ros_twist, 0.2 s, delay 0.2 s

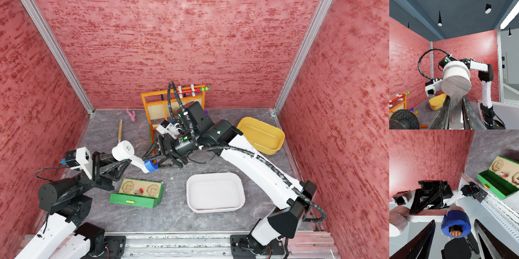R 168 60 366, -24 87 -43, 14 -41 -90, 67. L 146 121 421, 24 -86 45, -96 -27 -2, 18. Camera -131 -60 883, 63 -1 -77, -1 -100 0

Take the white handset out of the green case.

right_twist: {linear: {x: 0.000, y: 0.004, z: -0.019}, angular: {x: -0.09, y: 0.02, z: -0.04}}
right_gripper: {position: 0.068}
left_twist: {linear: {x: 0.000, y: 0.000, z: 0.000}, angular: {x: 0.00, y: 0.00, z: 0.00}}
left_gripper: {position: 0.003}
